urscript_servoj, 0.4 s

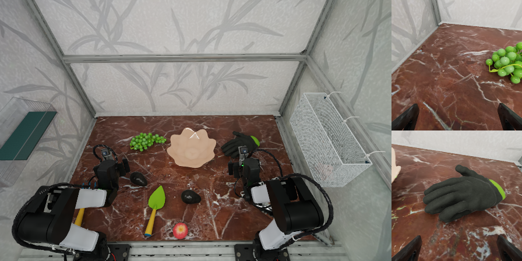R joints 8 91 21 44 8 -5, 380 -272 65, 89 -1 -45, 5 -99 13, 94. L joints -6 86 19 41 -24 -9, 363 334 85, 86 32 -41, 33 -94 -4, 94. Camera -123 -59 886, 64 0 -76, 0 -100 -1
servoj([0.1355, 1.5969, 0.3654, 0.7698, 0.1400, -0.0922]) # right
rq_move(0) # right
servoj([-0.1059, 1.4998, 0.3344, 0.7152, -0.4104, -0.1508]) # left
rq_move(0) # left

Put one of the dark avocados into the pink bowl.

servoj([-0.3398, 1.3933, 0.6223, -0.1149, -0.6363, -0.6553]) # left
